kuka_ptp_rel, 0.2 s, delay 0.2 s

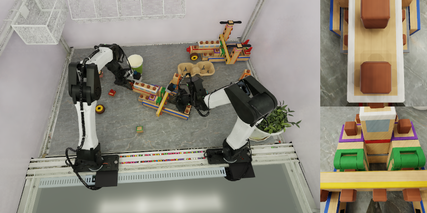R joints 27 99 34 22 -30 -23, 296 -56 35, 32 74 -59, 90 -43 -5, 0. L joints -10 132 108 -73 30 106, 393 144 52, -22 -46 -86, -91 42 1, 31. Camera -163 7 844, 47 -1 -88, -6 -100 -2

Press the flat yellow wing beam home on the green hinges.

R: PTP_REL {A1 0.16, A2 0.26, A3 0.03, A4 0.13, A5 0.09, A6 0.11}
L: PTP_REL {A1 -0.01, A2 -0.03, A3 -0.04, A4 -0.29, A5 0.24, A6 0.39}
L: GRIP(0.0)
